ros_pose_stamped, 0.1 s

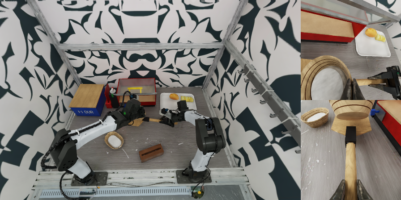R 334 -133 87, 13 84 -53, 99 -15 0, 19. L 359 -6 190, 69 -40 -61, -14 -89 42, 5. Camera -120 -47 884, 63 -1 -78, -2 -100 0
right_pose: {position: {x: 0.3343, y: -0.1325, z: 0.0872}, orientation: {x: -0.664, y: -0.568, z: -0.368, w: 0.317}}
right_gripper: {position: 0.0189}
left_pose: {position: {x: 0.3594, y: -0.0060, z: 0.1901}, orientation: {x: 0.897, y: 0.016, z: 0.379, w: 0.229}}
left_gripper: {position: 0.0050}

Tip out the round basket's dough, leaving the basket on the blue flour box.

right_pose: {position: {x: 0.3345, y: -0.1325, z: 0.0871}, orientation: {x: -0.664, y: -0.568, z: -0.369, w: 0.317}}
right_gripper: {position: 0.0000}
left_pose: {position: {x: 0.3572, y: 0.0029, z: 0.1974}, orientation: {x: 0.863, y: 0.052, z: 0.355, w: 0.357}}
left_gripper: {position: 0.0000}
